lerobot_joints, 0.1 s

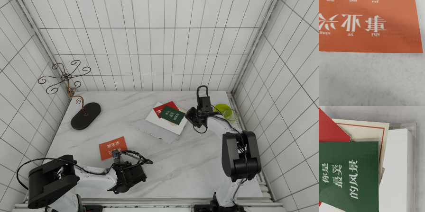R joints 6 102 69 -17 -14 47, 456 -217 96, 58 30 -76, -40 -71 -58, 30. L joints -64 94 34 -21 -49 -83, 219 140 15, 73 23 -65, 36 -93 7, 31. Camera -116 -53 876, 65 0 -76, 0 -100 0
{"right_j1.pos": 5.9, "right_j2.pos": 102.3, "right_j3.pos": 68.5, "right_j4.pos": -17.3, "right_j5.pos": -14.1, "right_j6.pos": 46.8, "right_grip.pos": 33, "left_j1.pos": -63.9, "left_j2.pos": 93.7, "left_j3.pos": 34.0, "left_j4.pos": -20.8, "left_j5.pos": -49.3, "left_j6.pos": -83.1, "left_grip.pos": 34}

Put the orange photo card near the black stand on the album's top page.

{"right_j1.pos": 5.9, "right_j2.pos": 102.3, "right_j3.pos": 68.5, "right_j4.pos": -17.3, "right_j5.pos": -14.1, "right_j6.pos": 46.8, "right_grip.pos": 34, "left_j1.pos": -63.6, "left_j2.pos": 89.1, "left_j3.pos": 34.7, "left_j4.pos": -30.5, "left_j5.pos": -49.2, "left_j6.pos": -83.3, "left_grip.pos": 36}
